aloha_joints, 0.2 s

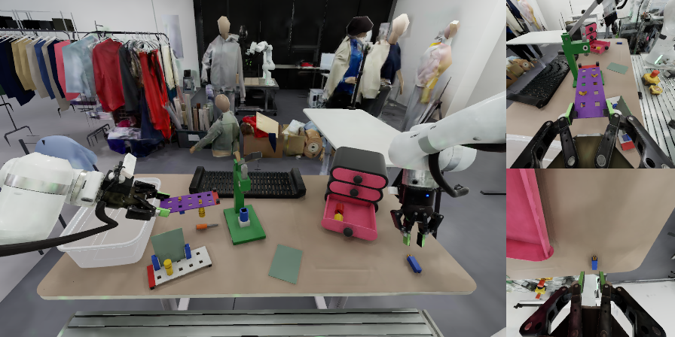R joints 19 -6 -30 -137 -5 108 0, 353 -492 70, -42 3 -91, -12 -99 2, 32. L joints -40 -30 40 -159 -66 136 125, 408 240 158, 25 -85 -46, -96 -28 0, 71. Camera -118 11 589, 86 -3 -50, -2 -100 2
[-0.700, -0.532, 0.705, -2.783, -1.149, 2.377, 2.175, 0.84, 0.329, -0.100, -0.522, -2.396, -0.090, 1.884, 0.005, 0.39]

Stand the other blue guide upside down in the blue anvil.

[-0.700, -0.532, 0.705, -2.783, -1.149, 2.377, 2.175, 0.37, 0.324, -0.076, -0.531, -2.388, -0.086, 1.888, -0.012, 0.38]
